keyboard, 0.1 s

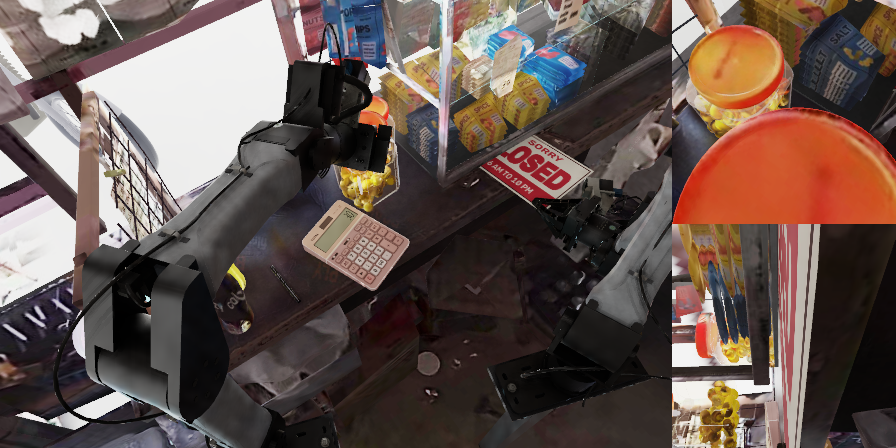R 275 712 488, -72 5 69, 2 100 -5, 1. L -42 512 506, 28 68 68, 92 0 -39, 89. Camera 713, -13 82 56, 99 15 0

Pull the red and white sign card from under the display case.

R> s1 x1 L> a13 r1 s2 q2 x41
